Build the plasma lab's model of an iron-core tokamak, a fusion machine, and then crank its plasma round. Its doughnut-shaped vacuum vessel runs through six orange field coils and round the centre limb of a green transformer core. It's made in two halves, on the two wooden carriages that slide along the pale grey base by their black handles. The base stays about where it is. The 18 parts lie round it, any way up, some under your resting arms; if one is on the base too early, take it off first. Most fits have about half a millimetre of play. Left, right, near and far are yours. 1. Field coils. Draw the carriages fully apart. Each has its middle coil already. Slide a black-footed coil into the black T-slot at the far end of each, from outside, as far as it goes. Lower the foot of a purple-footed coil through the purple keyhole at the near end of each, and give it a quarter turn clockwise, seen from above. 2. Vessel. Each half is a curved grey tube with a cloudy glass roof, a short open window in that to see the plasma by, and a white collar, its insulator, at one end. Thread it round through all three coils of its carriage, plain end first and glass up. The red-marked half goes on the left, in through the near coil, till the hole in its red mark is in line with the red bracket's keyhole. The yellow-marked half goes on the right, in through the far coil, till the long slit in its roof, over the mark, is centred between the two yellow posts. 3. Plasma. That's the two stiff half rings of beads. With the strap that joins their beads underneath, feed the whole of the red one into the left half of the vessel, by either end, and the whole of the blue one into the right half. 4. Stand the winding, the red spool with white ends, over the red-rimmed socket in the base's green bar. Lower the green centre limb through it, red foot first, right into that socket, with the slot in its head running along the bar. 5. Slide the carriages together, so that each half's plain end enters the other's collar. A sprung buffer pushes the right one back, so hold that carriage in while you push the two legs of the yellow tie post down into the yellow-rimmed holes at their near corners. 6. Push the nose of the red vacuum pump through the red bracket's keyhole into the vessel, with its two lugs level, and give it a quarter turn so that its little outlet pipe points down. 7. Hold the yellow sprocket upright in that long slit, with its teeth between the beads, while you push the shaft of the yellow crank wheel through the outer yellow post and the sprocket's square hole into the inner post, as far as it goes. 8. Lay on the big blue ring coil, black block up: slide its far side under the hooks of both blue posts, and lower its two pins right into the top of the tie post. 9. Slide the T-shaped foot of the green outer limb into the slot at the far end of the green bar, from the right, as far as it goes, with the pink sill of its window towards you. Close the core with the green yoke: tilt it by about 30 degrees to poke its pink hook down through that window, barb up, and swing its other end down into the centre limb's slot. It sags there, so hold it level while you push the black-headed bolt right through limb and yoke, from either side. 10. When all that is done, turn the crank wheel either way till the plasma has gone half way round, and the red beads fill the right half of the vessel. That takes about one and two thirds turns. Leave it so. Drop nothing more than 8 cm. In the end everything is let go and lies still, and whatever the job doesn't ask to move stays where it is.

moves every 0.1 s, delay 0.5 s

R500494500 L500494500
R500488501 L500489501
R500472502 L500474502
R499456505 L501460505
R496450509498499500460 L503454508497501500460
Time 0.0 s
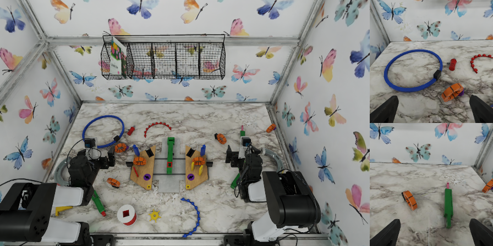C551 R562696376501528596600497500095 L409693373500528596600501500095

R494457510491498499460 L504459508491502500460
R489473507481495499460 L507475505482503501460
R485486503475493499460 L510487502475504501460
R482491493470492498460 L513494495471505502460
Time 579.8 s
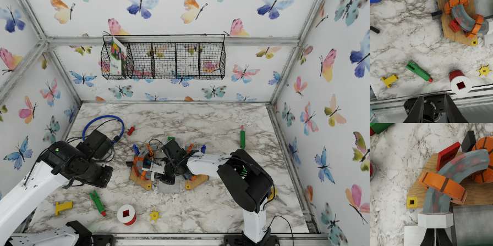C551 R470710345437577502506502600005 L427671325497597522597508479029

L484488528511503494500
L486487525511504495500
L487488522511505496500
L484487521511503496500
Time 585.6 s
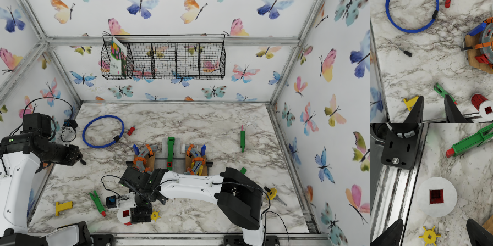C551 R453699307453588487479504598087 L401666344506591540599500485029

R495497502502502501500
R495495502502502501500
R496496502502502501500
R496496502502502501500
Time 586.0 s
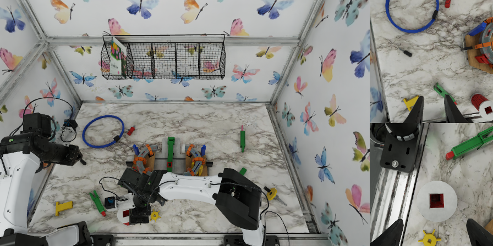C551 R452700307453587487479503598087 L401666344506591540599500485029

R496496502
R496496502
R497496502
R498498501
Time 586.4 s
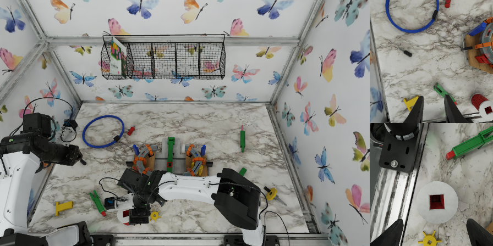C551 R452701307453587487479503598087 L401666344506591540599500485029

hold
hold
hold
R498503499
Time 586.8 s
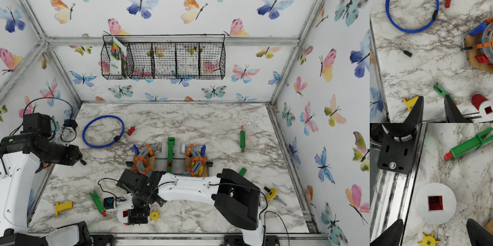C551 R451700307453587489481502598087 L401666344506591540599500485029

R495506499499501500500
R491512498
R489515498
R489514499499501501500
R492508500
R493505501
R494505500
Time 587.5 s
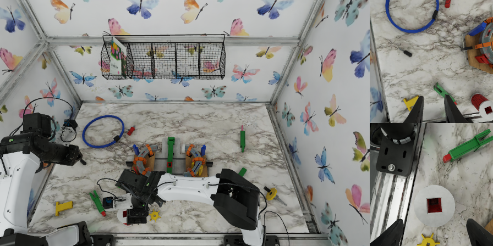C551 R449701307452587489482502598087 L401666344506591540599500485029

R494508499
R494509499
R496507499
R496506500
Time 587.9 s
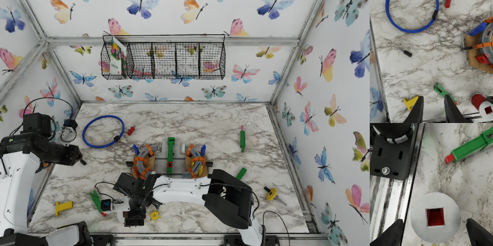C551 R447705307452587489482503598087 L401666344506591540599500485029

R496505500
R496504500
R498503500
hold
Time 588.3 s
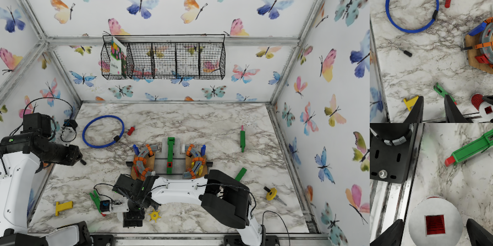C551 R446707306452587489482503598087 L401666344506591540599500485029

hold
hold
hold
R500501501500500500460
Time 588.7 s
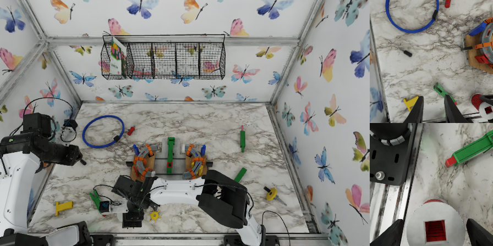C551 R445709306452587489482503598087 L401666344506591540599500485029

R500501501500500500460
R500501500500500500460
R500501500500500500460
R500501500500500500460
R500501500500500500460
hold
